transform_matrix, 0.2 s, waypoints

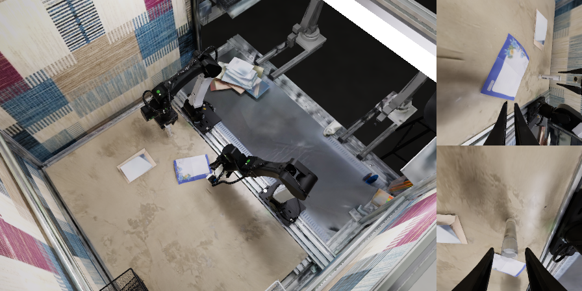R 166 -315 97, 3 0 -100, -100 0 -3, 50. L 128 -15 78, 41 -62 -67, 6 -71 70, 11. Camera 485 467 1491, -28 -35 -89, -77 63 0
right matrix: 0.004 -0.999 0.031 0.166 -1.000 -0.004 0.003 -0.315 -0.003 -0.031 -1.000 0.097; gripper: 0.050
left matrix: 0.908 0.056 0.414 0.128 0.327 -0.713 -0.620 -0.015 0.260 0.699 -0.666 0.078; gripper: 0.011

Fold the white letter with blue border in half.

right matrix: 0.003 -1.000 0.027 0.166 -1.000 -0.003 0.003 -0.315 -0.003 -0.027 -1.000 0.102
left matrix: 0.909 0.056 0.413 0.128 0.326 -0.712 -0.622 -0.016 0.259 0.700 -0.666 0.078; gripper: 0.003
